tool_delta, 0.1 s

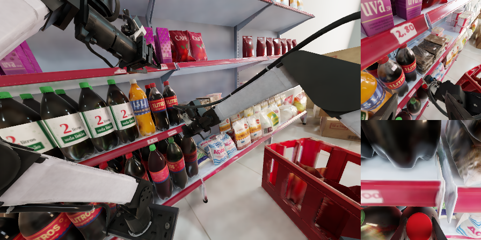R -9 249 532, -40 52 76, 88 -2 47, 29. L -92 -85 407, 38 38 84, 91 0 -41, 60. Camera 590, -5 30 95, 98 18 0

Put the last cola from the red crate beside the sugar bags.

R475499513500495499471 L500500500500500500499
